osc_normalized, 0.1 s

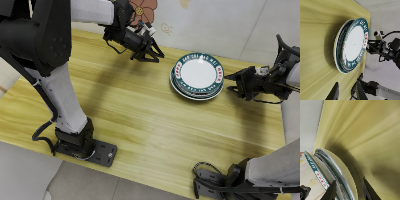R 356 -199 50, 45 54 -71, -47 -53 -70, 40. L 349 72 117, 9 -84 -54, 2 -54 84, 26. Camera -79 -13 551, 49 14 -86, 26 -97 0

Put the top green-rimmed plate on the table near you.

[-0.002, 0.024, -0.015, 0.000, 0.000, 0.000, 0.12, 0.000, 0.000, 0.000, 0.000, 0.000, 0.000, 0.41]
